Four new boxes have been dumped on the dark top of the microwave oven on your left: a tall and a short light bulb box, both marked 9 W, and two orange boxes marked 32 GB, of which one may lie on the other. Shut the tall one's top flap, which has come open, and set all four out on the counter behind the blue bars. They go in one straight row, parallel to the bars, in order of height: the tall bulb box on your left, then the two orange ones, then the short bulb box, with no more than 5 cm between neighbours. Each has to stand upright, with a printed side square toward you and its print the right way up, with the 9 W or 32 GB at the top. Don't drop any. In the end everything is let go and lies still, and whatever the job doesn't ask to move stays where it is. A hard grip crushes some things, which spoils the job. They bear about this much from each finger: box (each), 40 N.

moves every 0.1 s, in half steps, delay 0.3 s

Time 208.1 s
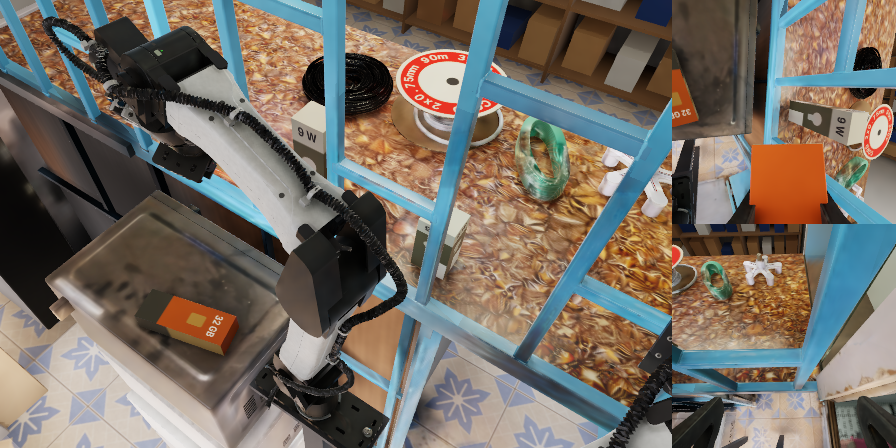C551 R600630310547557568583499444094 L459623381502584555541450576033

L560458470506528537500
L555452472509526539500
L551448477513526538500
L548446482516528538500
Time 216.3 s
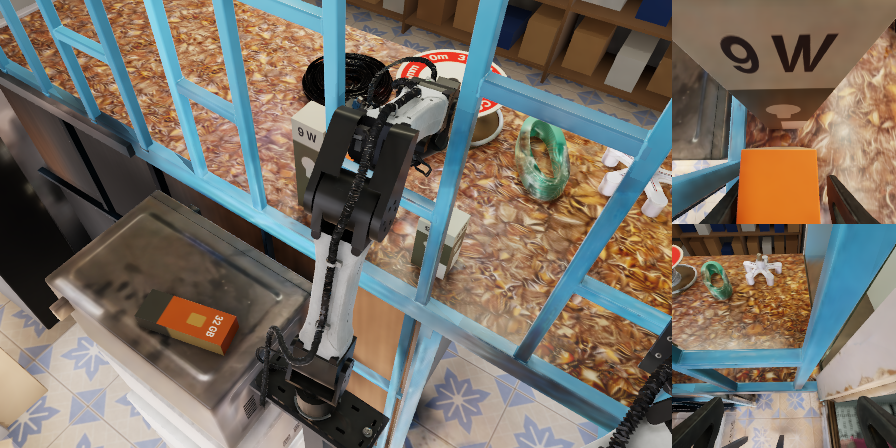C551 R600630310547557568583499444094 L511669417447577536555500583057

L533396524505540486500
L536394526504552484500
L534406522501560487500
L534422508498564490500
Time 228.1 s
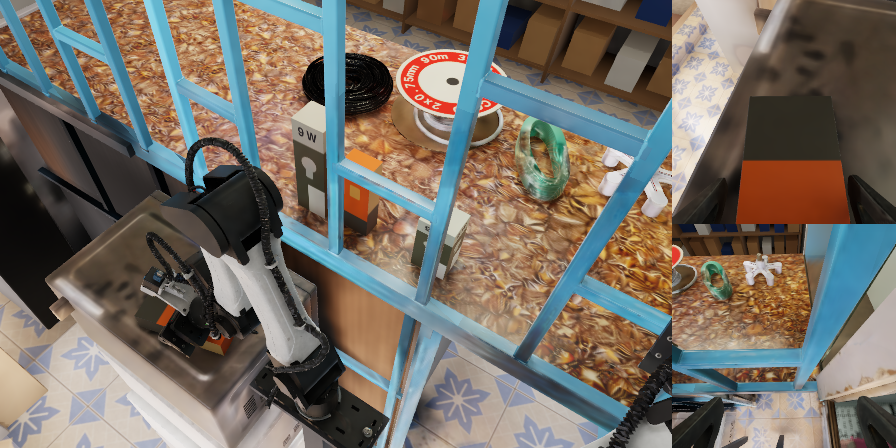C551 R600630310547557568583499444094 L427714366429566524530498595087

L489496511501502504495
L489494511501502504491
L487494513501502504491
L487492513501502504491
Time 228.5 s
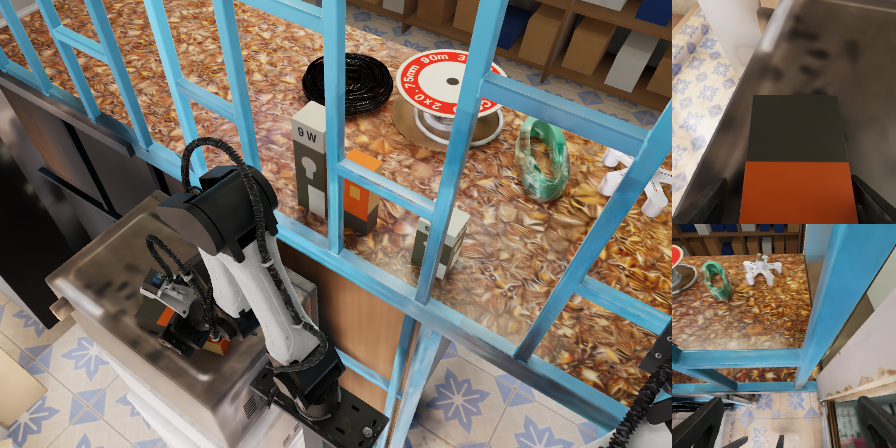C551 R600630310547557568583499444094 L427715366428566523529498596085

L490494513501502504491
L492494511501502504491
L494496509500502503491
L497498506501502501491
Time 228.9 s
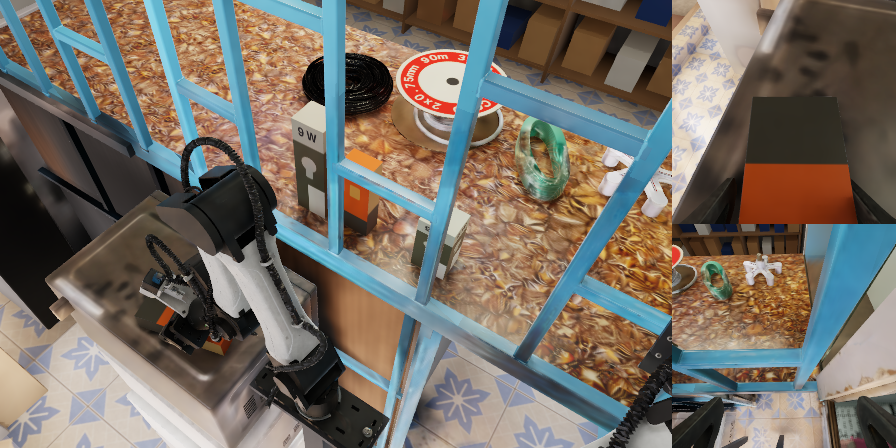C551 R600630310547557568583499444094 L426715366428565523529498596072

L499498504500502500491
L500500503500502500491
L500500503500502500491
L500500503500502500491
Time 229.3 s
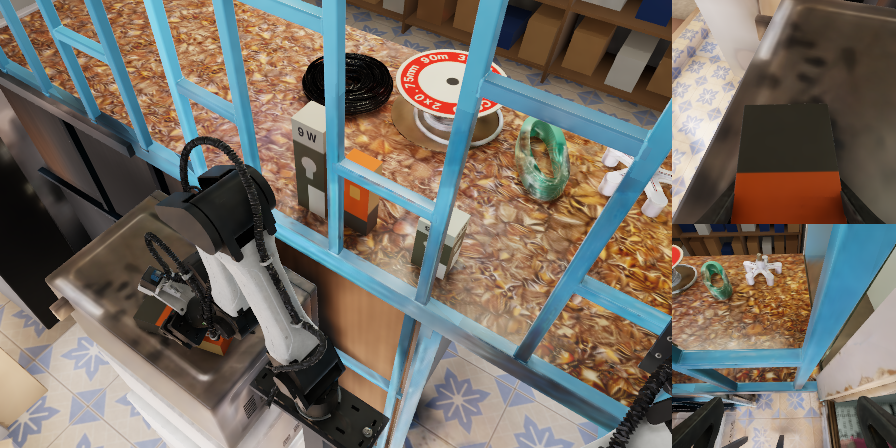C551 R600630310547557568583499444094 L425715367427564524530498595060

L500500503500500500491
L500500503500500500491
L500500500500500500495
L499500499500500500495
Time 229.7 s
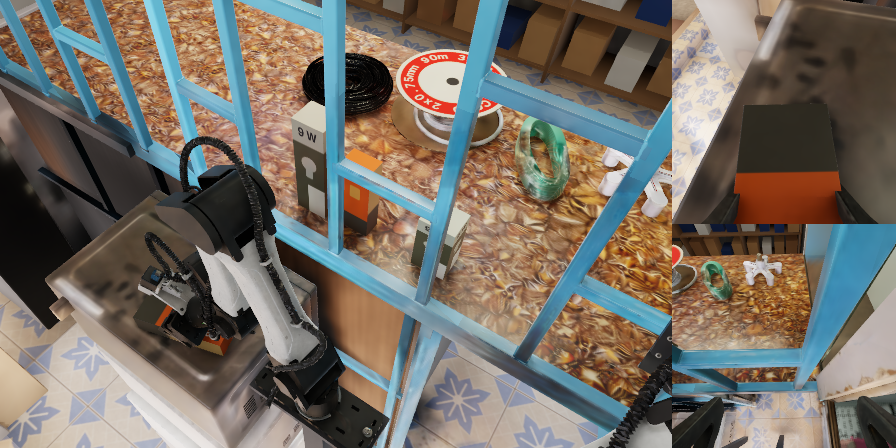C551 R600630310547557568583499444094 L425715367427564524530498595055

L506494494499500496495
L511488491494500492506
L515474493489504489500
L516462496487506487500
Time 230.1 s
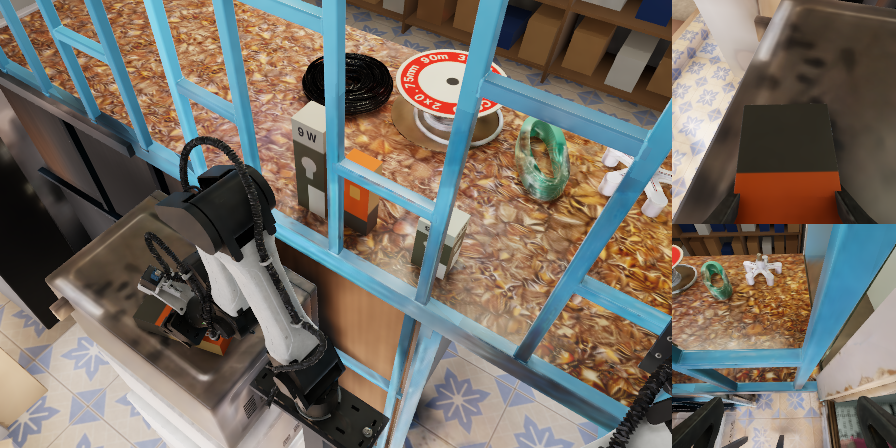C551 R600630310547557568583499444094 L425714367427564524530498595054

L509454506484510487500
L506458508483514486500
L510480504484512485500
L517498497487508485500
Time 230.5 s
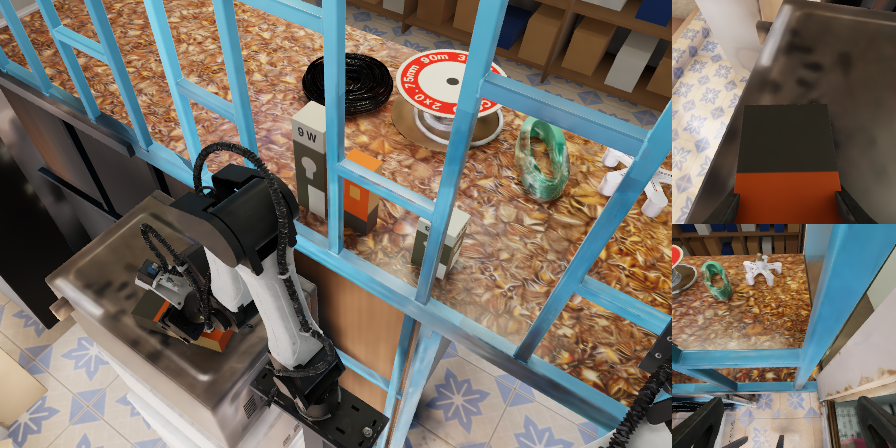C551 R600630310547557568583499444094 L425709367428566523531500595055

L523512494491506486500
L518508496496504490500
L510496501500504494500
L507494504
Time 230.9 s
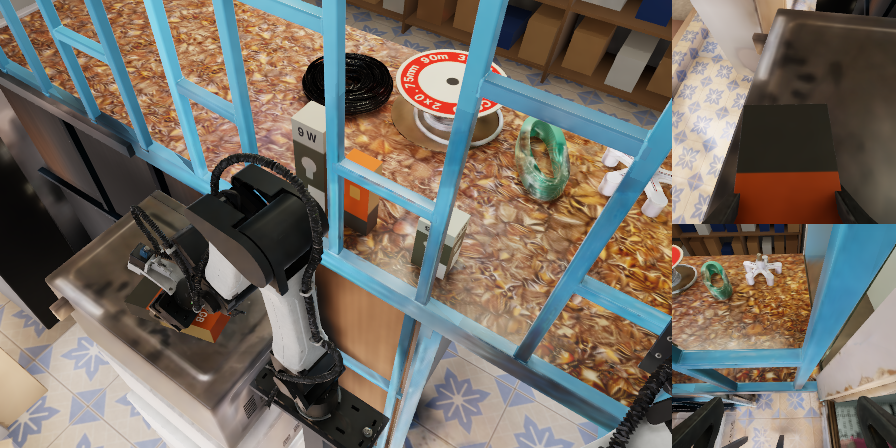C551 R600630310547557568583499444094 L424705368431570521534505594055

L504492504
L500492506
L499494504
L497496503
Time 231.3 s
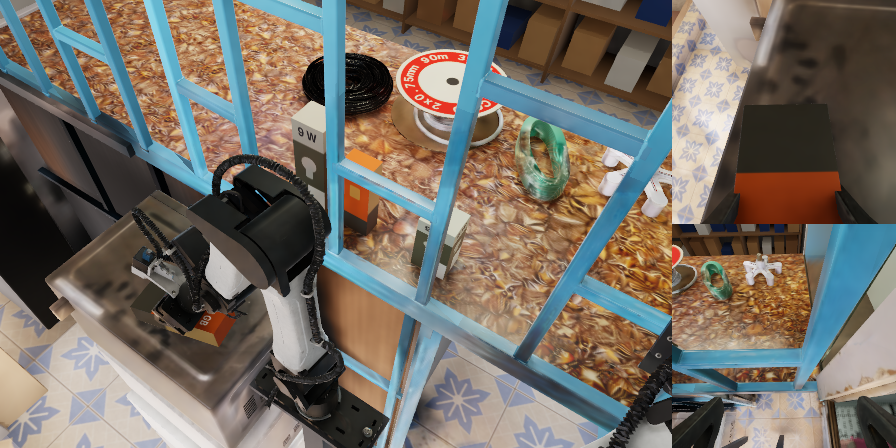C551 R600630310547557568583499444094 L426706367434573520535506593055

L497496503
L497496503
L499496501
hold
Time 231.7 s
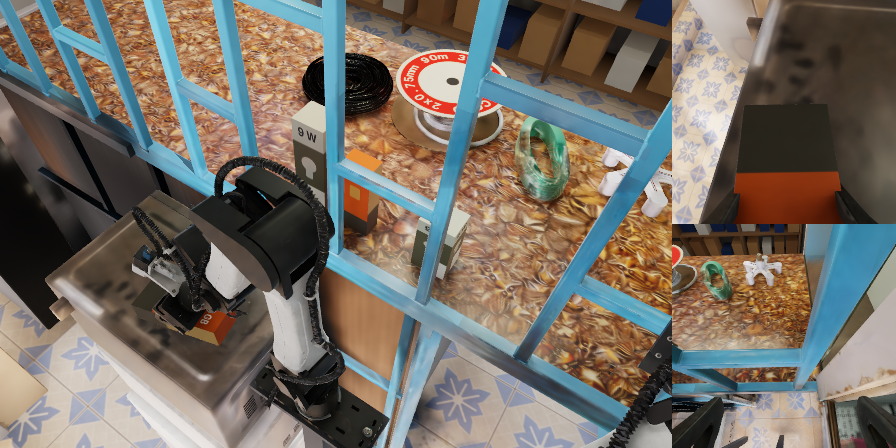C551 R600630310547557568583499444094 L427705368435573521536505593055

hold
hold
hold
hold
L513512493487506490500
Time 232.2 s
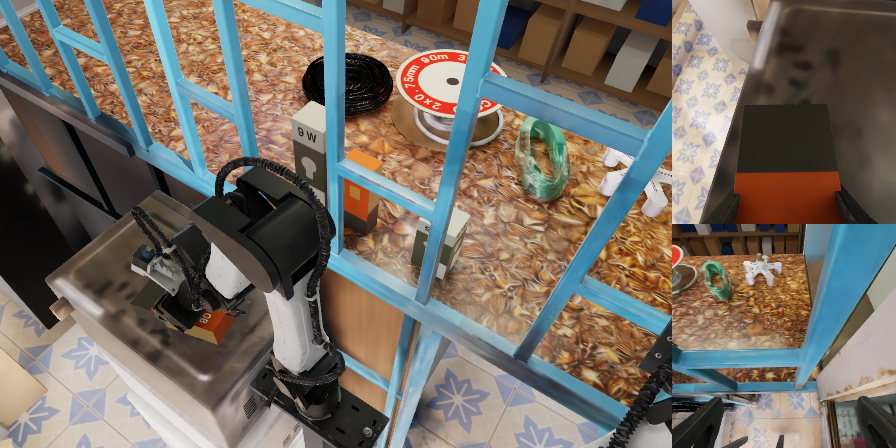C551 R600630310547557568583499444094 L426705368435572522536505593055

L527522484476512482500
L534520483469516475500
L538516481467520471500
L542508482463522467500
L549502481459526462500
L551500480456528460500
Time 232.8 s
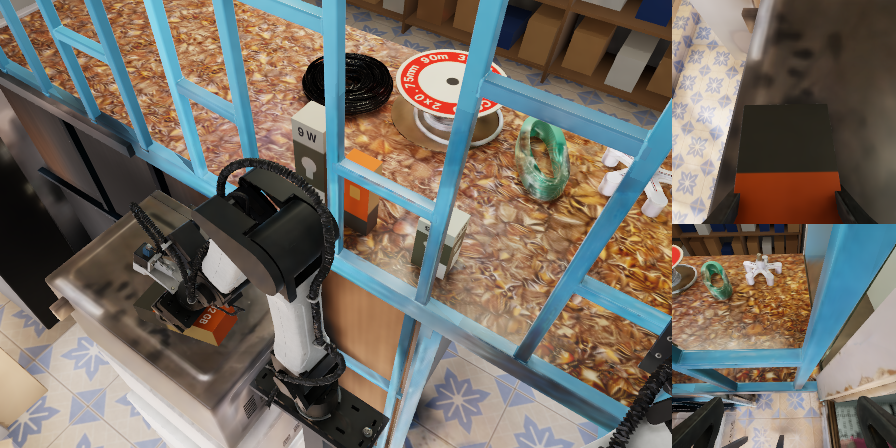C551 R600630310547557568583499444094 L427705367440578518541510591055

L556498479454528458500
L559500477456528457500
L559500474454528455500
L560506470453526454500
